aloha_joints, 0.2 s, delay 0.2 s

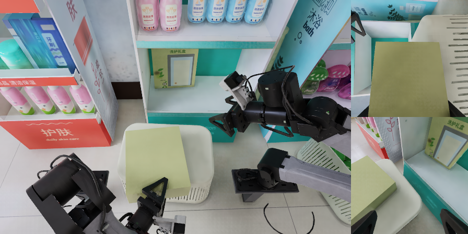R joints 49 29 42 -47 -1 -1, 136 -150 237, 52 64 -57, 78 -63 -1, 91. L joints -132 126 61 -72 -77 -48, -41 19 76, 83 -53 -14, -13 6 -99, 75. Camera -245 -2 724, 59 -2 -81, -2 -100 2
[-2.296, 2.190, 1.070, -1.249, -1.346, -0.842, 0.81, 0.858, 0.512, 0.740, -0.821, -0.014, -0.011, 0.99]

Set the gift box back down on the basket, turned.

[-2.296, 2.203, 1.079, -1.268, -1.339, -0.846, 0.40, 0.858, 0.512, 0.740, -0.821, -0.014, -0.011, 1.00]
